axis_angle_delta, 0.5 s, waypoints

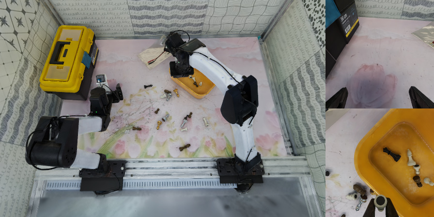R 420 -51 108, 22 4 -97, 7 -100 -2, 13. L 378 293 76, 89 7 -44, 8 -100 0, 84. Camera -36 24 838, 36 1 -93, -1 -100 -2

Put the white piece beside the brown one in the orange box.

right position: 6.7 -2.8 -1.8; rotation: 0.27 -0.50 0.82 8.9; gripper: 0.0
left position: 0.0 0.0 0.0
